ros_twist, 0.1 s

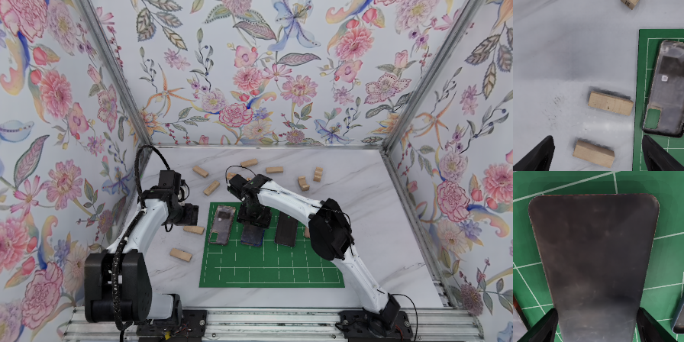R 318 63 33, 4 2 -100, -23 -97 -3, 71. L 297 310 107, 30 1 -95, 1 -100 -1, 84. Camera -140 57 897, 64 0 -77, 0 -100 0

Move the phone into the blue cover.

right_twist: {linear: {x: 0.000, y: 0.000, z: 0.000}, angular: {x: 0.00, y: 0.00, z: 0.00}}
right_gripper: {position: 0.067}
left_twist: {linear: {x: 0.000, y: 0.000, z: 0.000}, angular: {x: 0.00, y: 0.00, z: 0.00}}
left_gripper: {position: 0.085}
